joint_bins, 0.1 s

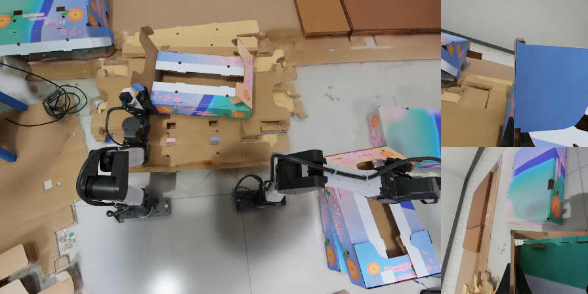R joints -100 88 71 -23 -45 28, 47 -655 254, 60 -66 -45, -65 -7 -76, 3. L joints -7 86 21 72 -1 -17, 399 185 225, 99 -10 13, -14 -94 30, 3. Camera -151 -29 1017, 36 -6 -93, -8 -100 3

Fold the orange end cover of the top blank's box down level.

126 130 126 132 123 130 0 128 128 128 128 128 128 0
